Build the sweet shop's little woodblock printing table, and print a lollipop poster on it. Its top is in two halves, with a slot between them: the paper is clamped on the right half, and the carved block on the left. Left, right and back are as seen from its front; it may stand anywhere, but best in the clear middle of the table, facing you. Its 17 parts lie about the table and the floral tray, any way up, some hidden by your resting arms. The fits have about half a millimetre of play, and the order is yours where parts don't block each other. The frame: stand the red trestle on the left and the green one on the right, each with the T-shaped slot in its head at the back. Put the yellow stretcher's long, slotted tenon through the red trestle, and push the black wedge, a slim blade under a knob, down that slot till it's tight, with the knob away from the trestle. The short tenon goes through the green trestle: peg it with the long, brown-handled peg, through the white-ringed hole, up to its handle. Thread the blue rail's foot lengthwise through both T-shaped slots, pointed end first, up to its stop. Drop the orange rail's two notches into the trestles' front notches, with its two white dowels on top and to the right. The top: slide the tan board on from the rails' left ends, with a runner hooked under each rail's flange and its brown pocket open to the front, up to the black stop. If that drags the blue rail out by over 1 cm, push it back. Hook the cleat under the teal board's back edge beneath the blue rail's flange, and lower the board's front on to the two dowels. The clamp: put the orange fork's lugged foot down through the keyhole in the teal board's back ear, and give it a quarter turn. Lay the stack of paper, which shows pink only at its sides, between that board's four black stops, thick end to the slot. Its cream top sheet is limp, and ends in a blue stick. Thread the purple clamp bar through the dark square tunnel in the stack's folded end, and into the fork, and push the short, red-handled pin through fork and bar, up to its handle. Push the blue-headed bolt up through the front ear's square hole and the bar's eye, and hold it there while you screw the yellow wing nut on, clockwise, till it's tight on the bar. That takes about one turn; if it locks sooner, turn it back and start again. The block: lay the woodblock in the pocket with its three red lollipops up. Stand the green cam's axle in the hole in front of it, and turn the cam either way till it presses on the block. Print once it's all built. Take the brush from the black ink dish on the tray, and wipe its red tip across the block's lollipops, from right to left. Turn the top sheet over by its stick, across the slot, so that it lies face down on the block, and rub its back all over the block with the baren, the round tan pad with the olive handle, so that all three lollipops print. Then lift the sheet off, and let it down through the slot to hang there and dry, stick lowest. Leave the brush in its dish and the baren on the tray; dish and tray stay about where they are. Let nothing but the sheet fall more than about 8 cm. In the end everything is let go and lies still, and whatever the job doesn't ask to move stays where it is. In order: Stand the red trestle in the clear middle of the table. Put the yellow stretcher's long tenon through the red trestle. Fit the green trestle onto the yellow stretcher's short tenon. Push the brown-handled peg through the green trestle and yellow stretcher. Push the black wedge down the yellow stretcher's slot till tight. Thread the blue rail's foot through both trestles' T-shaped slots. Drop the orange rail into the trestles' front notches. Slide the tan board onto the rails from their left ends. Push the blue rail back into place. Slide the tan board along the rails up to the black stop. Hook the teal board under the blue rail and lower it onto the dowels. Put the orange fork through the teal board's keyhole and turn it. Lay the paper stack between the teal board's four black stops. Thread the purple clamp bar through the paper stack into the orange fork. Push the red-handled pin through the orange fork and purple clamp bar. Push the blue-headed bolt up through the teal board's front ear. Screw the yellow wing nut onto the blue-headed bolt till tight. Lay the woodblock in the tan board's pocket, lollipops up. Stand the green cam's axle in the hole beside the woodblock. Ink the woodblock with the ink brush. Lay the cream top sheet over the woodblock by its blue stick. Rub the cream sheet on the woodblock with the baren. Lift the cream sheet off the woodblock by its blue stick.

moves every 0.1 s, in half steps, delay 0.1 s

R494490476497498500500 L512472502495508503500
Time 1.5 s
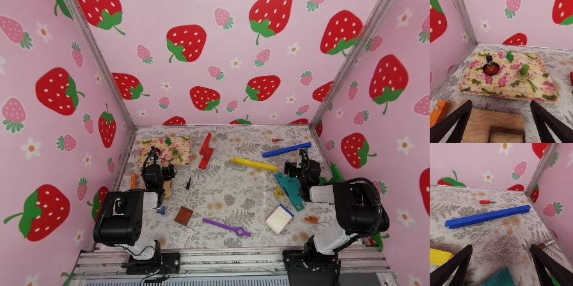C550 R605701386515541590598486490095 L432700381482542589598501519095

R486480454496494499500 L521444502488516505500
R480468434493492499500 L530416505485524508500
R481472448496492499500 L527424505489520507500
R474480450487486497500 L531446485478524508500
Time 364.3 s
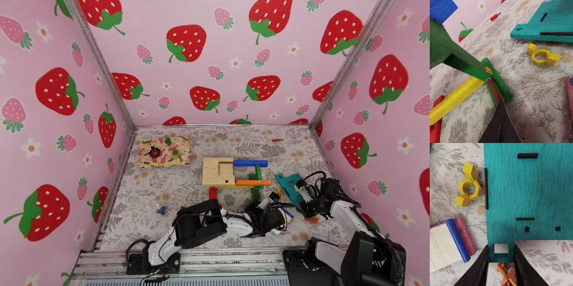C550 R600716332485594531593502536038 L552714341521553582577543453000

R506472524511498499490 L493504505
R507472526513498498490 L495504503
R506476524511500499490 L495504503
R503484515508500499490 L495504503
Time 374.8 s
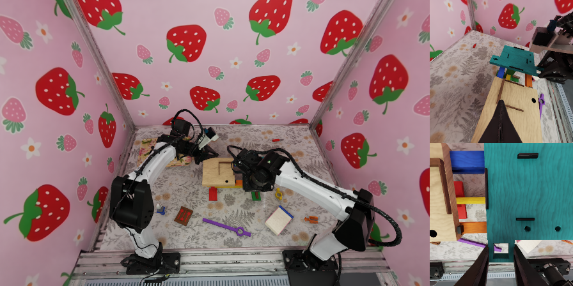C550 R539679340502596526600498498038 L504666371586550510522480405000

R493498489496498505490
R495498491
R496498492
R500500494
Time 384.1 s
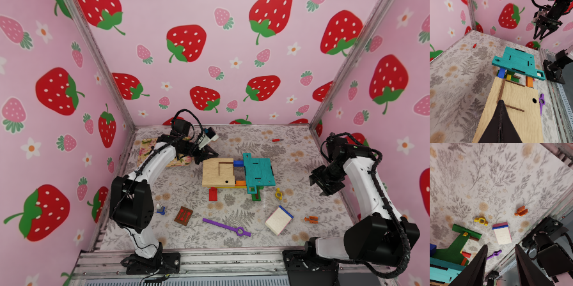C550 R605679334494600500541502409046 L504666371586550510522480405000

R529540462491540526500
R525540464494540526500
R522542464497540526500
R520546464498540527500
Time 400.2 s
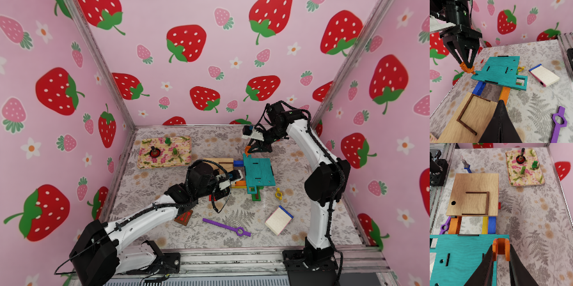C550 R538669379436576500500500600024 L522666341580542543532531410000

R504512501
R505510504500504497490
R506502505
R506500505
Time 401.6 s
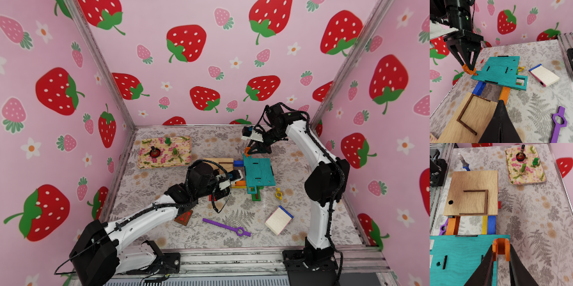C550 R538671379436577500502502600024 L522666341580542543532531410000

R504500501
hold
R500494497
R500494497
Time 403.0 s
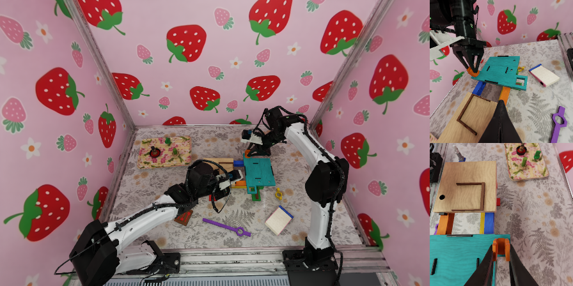C550 R539676380437578500502501600024 L522666341580542543532531410000

R498504499
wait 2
R497502497
R497502497
R497502497
hold
R497502497
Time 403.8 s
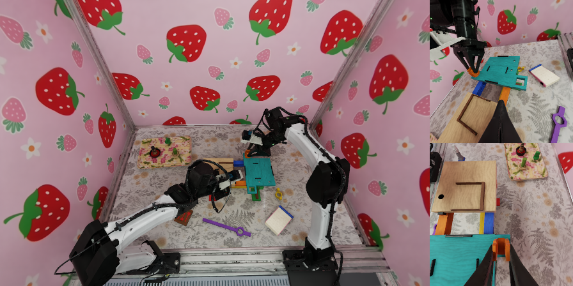C550 R539676380437578501502500600024 L522666341580542543532531410000

hold
hold
hold
hold
hold
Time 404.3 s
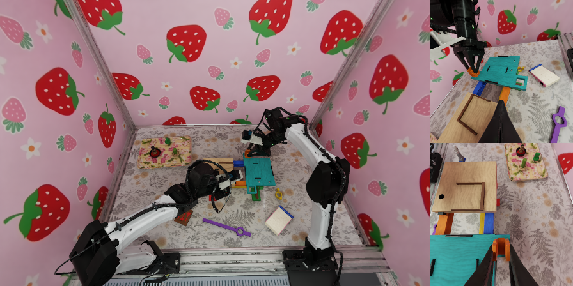C550 R539676380437577501502500600024 L522666341580542543532531410000

R500504500500512500490
R500504500498526499490
R499504502498536499490
R499504504497544497490
R499504504495548496490
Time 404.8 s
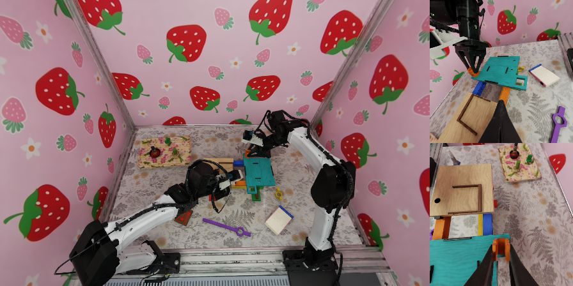C550 R539676380435575510514498599024 L522666341580542543532531410000

R499504504494550495490
R498504506494550495490
R498504506494550495490
R498504506493552496490
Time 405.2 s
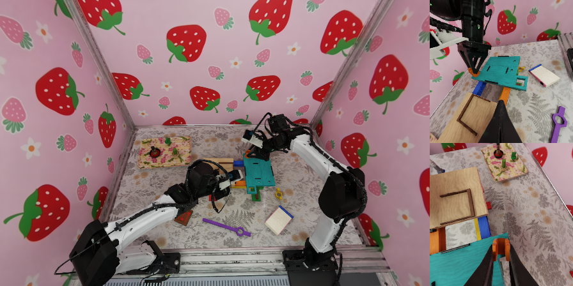C550 R539676380439576523534499594024 L522666341580542543532531410000

R499504504494552498490
R500504506494552498490
R500504506494552498490
R500504506494552498490
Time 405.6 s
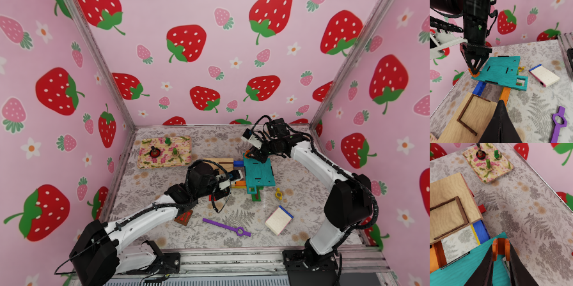C550 R539676380445576535554500584024 L522666341580542543532531410000

R500504506497552497490
R500504506497554497490
R500504506498554499490
R503504505497554500490
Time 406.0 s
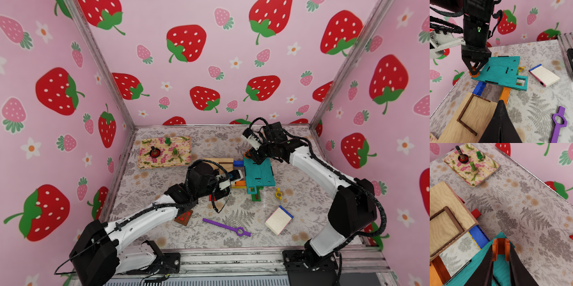C550 R539676380455577546571500570024 L522666341580542543532531410000

R503504505497552500490
R503502505497552500490
R503502505498554499490
R503502505500554500490
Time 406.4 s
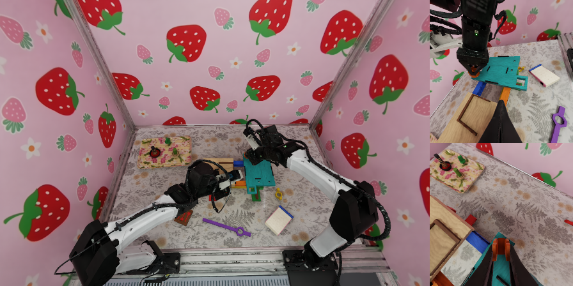C550 R539676380466577554585500553024 L522666341580542543532531410000

R503502505500554500490
R503502505500554500490
R503502505500554500490
R503502505500554500490
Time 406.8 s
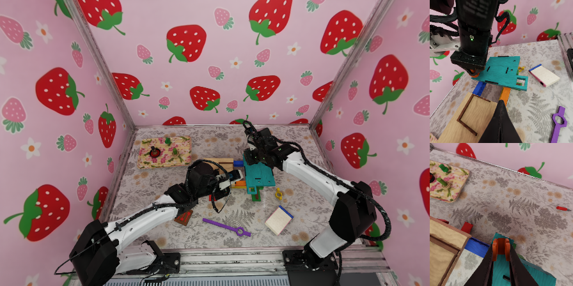C550 R539676380479577561595500532024 L522666341580542543532531410000

R503502505500552500490
R503502505500552500490
R503502505500552500490
R503502505498540499490
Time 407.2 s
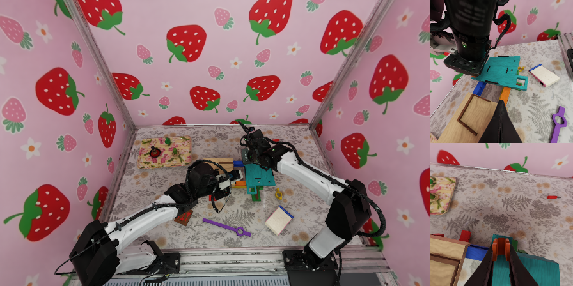C550 R539676380493577563599501511024 L522666341580542543532531410000

R503502505500528500490
R502502504501518498490
R500502503501512498490
R500502503501510496490
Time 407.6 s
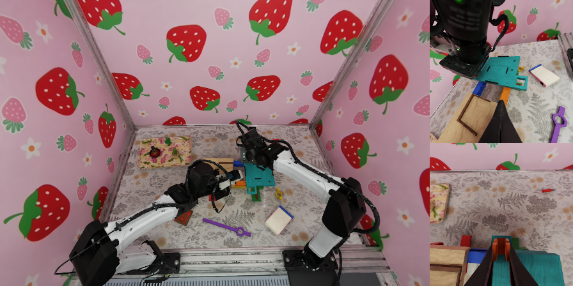C550 R539676380497578563600502502024 L522666341580542543532531410000

R500504503501508496490
R500502503501506496490
R500502503
R500502503
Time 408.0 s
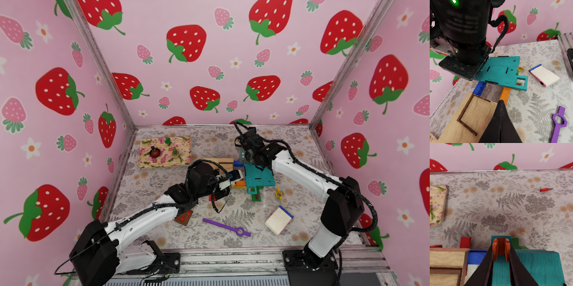C550 R539676380500577563600501499024 L522666341580542543532531410000

R500502503
R500502503
R500502503
hold
R500502503500500500525
R500502503500500500525
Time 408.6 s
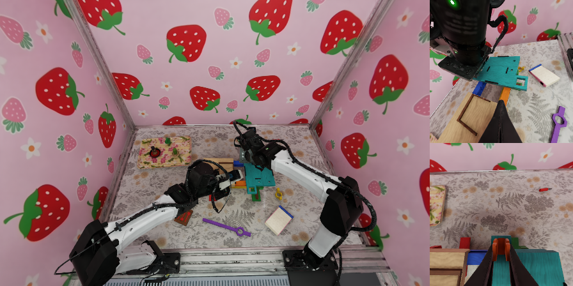C550 R539676380501577563600500499026 L522666341580542543532531410000

R500502503500500500521
R500490503
R500482503505500504500
R500482503505500504500
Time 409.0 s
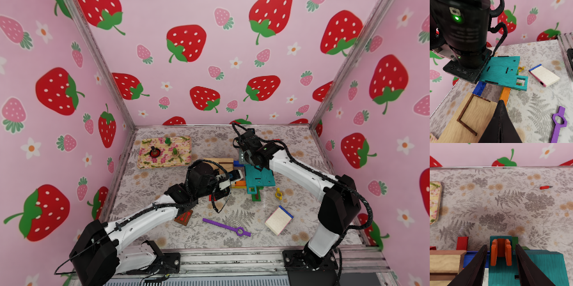C550 R539679380502579562600499499047 L522666341580542543532531410000

R500484503505500504500
R500484503505500504500
R500484503506500502500
R500484503506500502500
R500486503
R500494503
hold
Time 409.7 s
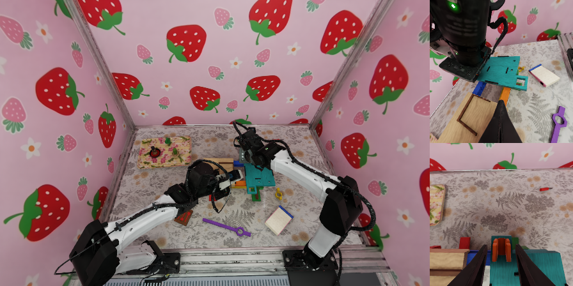C550 R539676380500577563600501499047 L522666341580542543532531410000

R502504501
R503504500
R503506500
R503506500
R503504500
R503504500
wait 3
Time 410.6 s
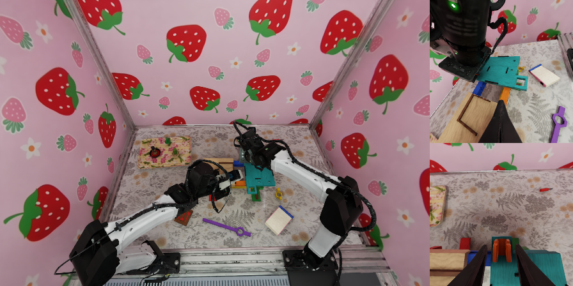C550 R539676380500577564600501499047 L522666341580542543532531410000

hold
R500478482
R501454462
R512426439499500502540
R522400424500500506540
R539402426499502507528
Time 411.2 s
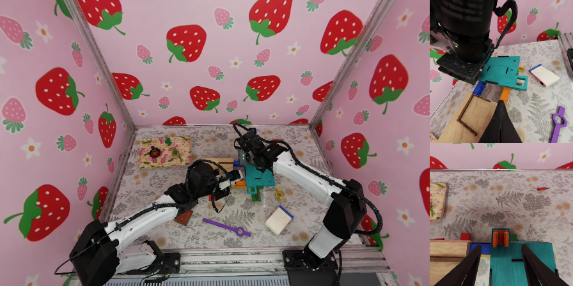C550 R540670373500577563600500500086 L522666341580542543532531410000

R552420429495504506508
R556444430490506502500
R541472448489504501500
R544482445487506502500
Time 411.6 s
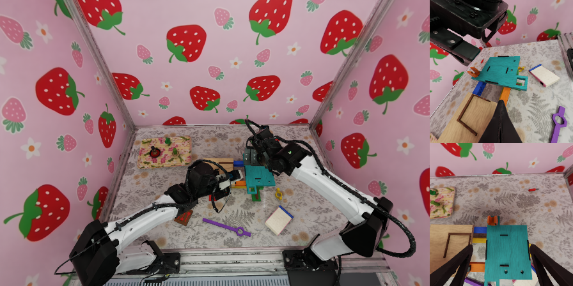C550 R547658364499577564600502499093 L522666341580542543532531410000

R550488440483506504500
R562490429482508506500
R552498442482508506500
R550516438478508505500
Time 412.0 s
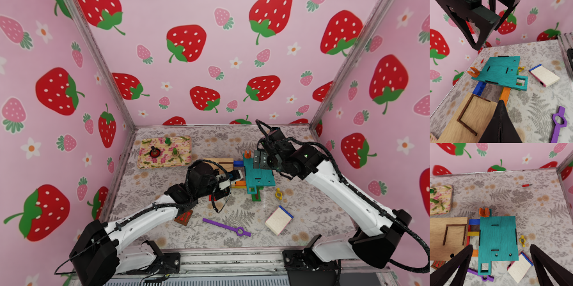C550 R555654356500578562600504496093 L522666341580542543532531410000

R551532436471510504500
R562542427468512504500
R546530439473510504500
R542534438472512505500
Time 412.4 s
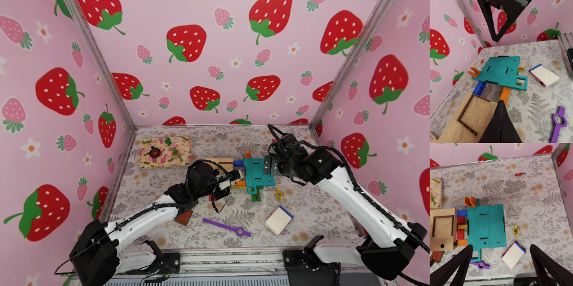C550 R564657349502584554599504490093 L522666341580542543532531410000

R538544436468514507500
R548558428462518507500
R547564422460520511500
R542564423460522513500
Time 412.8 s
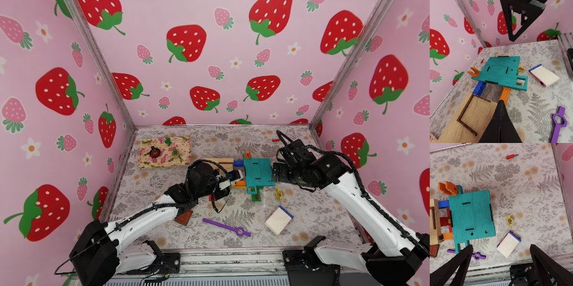C550 R572664341505590543598504482093 L522666341580541543532531410000

R532558431463520513500
R524560431462522515500
R520564430459524515500
R513552441464520514500
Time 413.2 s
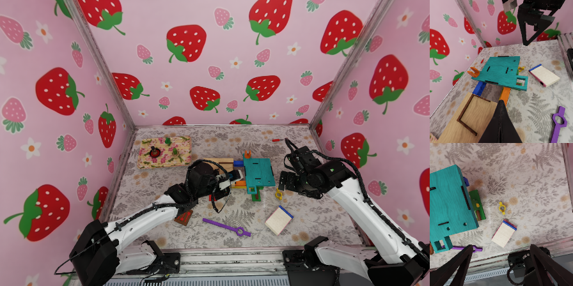C550 R578673333504596528595504470093 L522666341580542543532531410000

R510554438463524516500
R506558437462526517500
R505568431456532521500
R499568433455534522500
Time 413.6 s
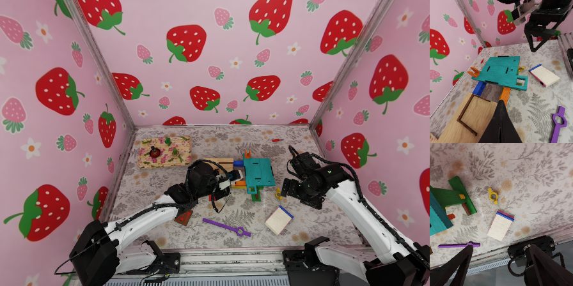C550 R581683325502599511591503458093 L522666341580541543532531410000

R491564440455536525500
R483564446457538526500
R474564457457538526500
R467558464462538526500
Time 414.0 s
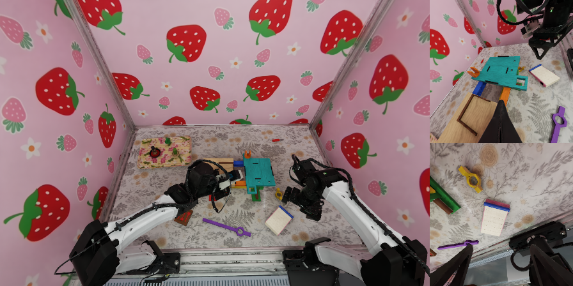C550 R582694318493599492582501442093 L522666341580541543532531410000

R468538476471530522500
R467526490479524519500
R467520499481520516500
R467522499483518514500
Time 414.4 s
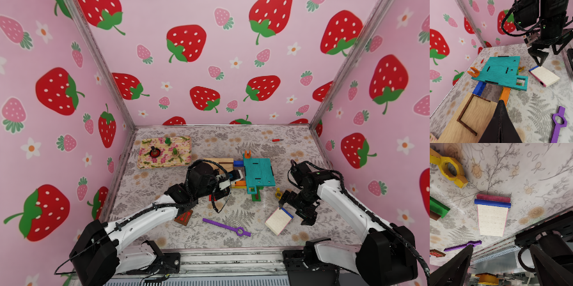C550 R578700318485598485575501433093 L522666341580541543532531410000

R471520494481516513500
R474514494483514511500
R477512493484512510500
R478510492484510510500
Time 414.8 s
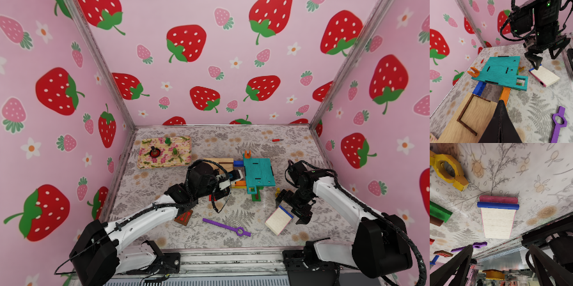C550 R576703319480596482571502430093 L522666341580541543532531410000

R478510489484510510500
R479510488484510510500
R482508485485508508500
R486504483486506507500
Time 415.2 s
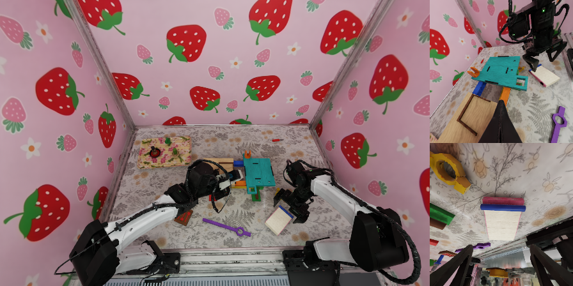C550 R574705321478596482569502428093 L522666341580541543532531410000

R487500481485506506500
R488498480485504506500
R490498478485504506500
R490498478486504504500
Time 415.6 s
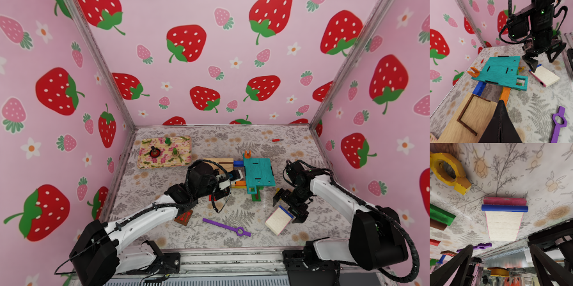C550 R574705321476595482568503427093 L522666341580541543532531410000

R491498479487504502500
R495498481489502501500
R499498486492502501500
R501498490
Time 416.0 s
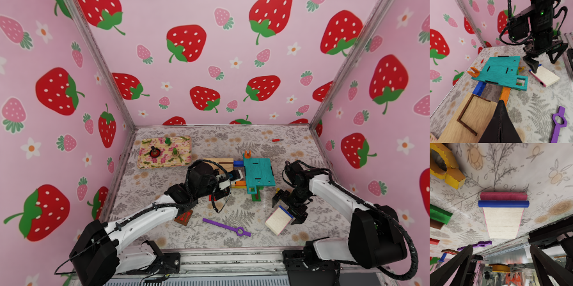C550 R573705319475594478567500426093 L522666341580541543532531410000

R501498496
hold
hold
hold
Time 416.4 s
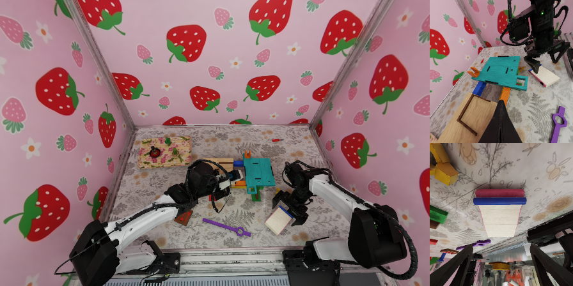C550 R573705318475594476567499426093 L522666341580541543532531410000

hold
R496520499
R491538495
R488546493
R487544500
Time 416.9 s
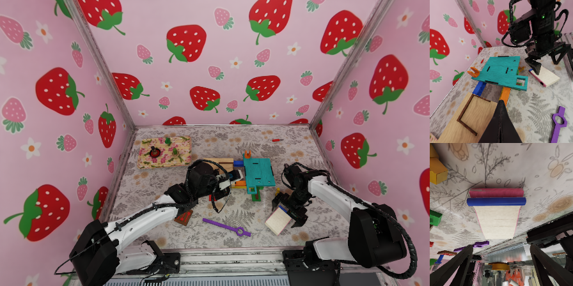C550 R572709315476593473567496426093 L522666341580541543532531410000

R487536510507500504500
R487532512507502504500
R488528511506502502500
R488520511506500502500
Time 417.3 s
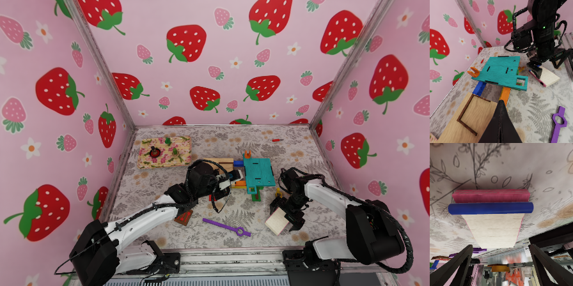C550 R571714315475593474567497426093 L522666341580541543532531410000

R489518509506500502500
R491520508506500502500
R492522504
R491520505
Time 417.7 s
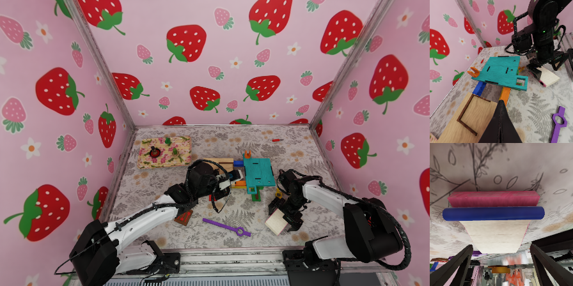C550 R570716315475593474567497426093 L522666341580541543532531410000

R494514508
R494510510
R495508509
R496506507
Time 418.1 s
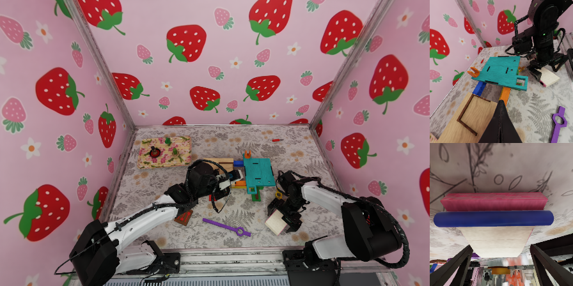C550 R570717315475593475567498426093 L522666341580541543532531410000

R496506505
R496506505
R497504503
R497502503
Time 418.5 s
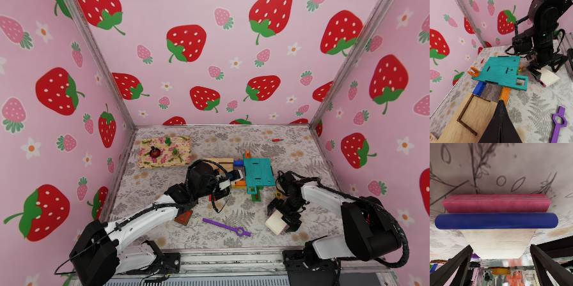C550 R569718315475594476567499426093 L522666341580541543532531410000

hold
hold
hold
hold
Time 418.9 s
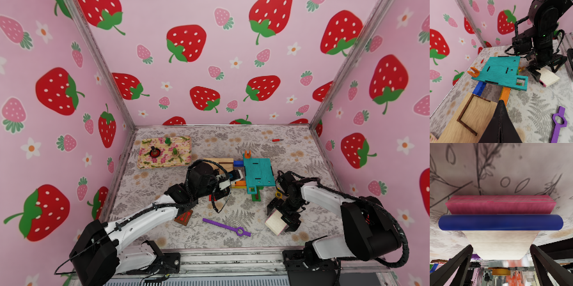C550 R569718316474594476567500426093 L522666341580541543532531410000

R501500498500500500460
R500500500500500500460
R500500500500500500460
R501500498500500500460
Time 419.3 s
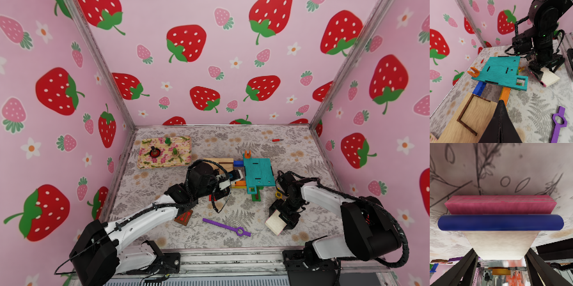C550 R569718315474594476567500426071 L522666341580541543532531410000

R501500498500500500460
R501500498500500500460
R500484500
R500468500
R500454500
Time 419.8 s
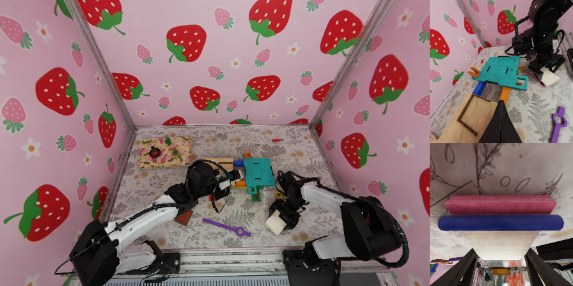C550 R569718315474594476567499426072 L522666341580541543532531410000

R499442504
R499454504
R501470498
R502484494
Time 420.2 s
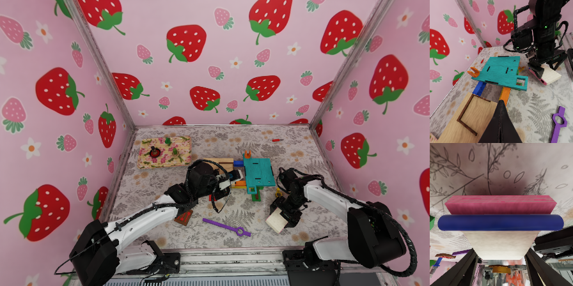C550 R569712316474594477567500426072 L522666341580541543532531410000

R501486498
R500486503
R499486504
R500488506
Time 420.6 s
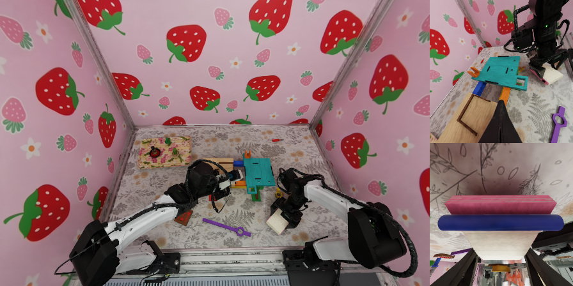C550 R569711315474593475567499426072 L522666341580541543532531410000

R500492506
R500496503
hold
hold
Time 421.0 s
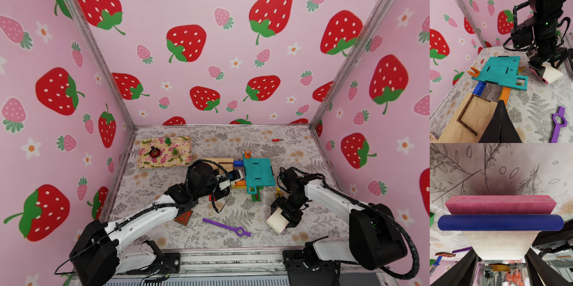C550 R569710315474594476567499426072 L522666341580541543532531410000

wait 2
R509456502502504501490
R517412501502510501490
R521376497503520503490
R522366480497528500490
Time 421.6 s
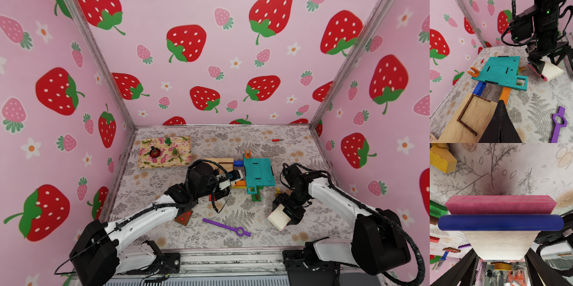C550 R570699319471594483563505422072 L522666341580541543532531410000

R516380469490536499490
R506390471484544500490
R492408494483548501490
R481418513485552503490
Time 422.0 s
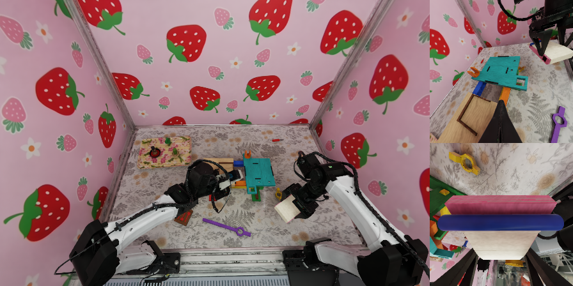C550 R572679318468594491548508413072 L522666341580541543532531410000

R472438536485550503490
R465454551486548501490
R464468556487542502490
R458478562492538504490
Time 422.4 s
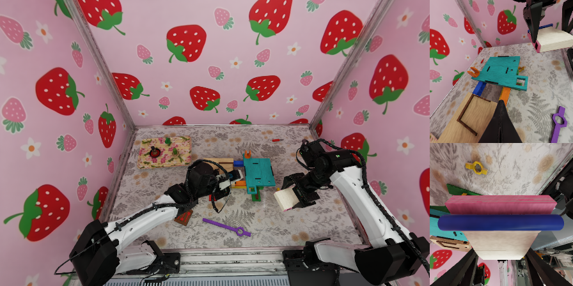C550 R567668326465594495528505404072 L522666341580541543532531410000

R456484570495536503490
R450488581497532503490
R447494591500528503490
R446500593503526503490
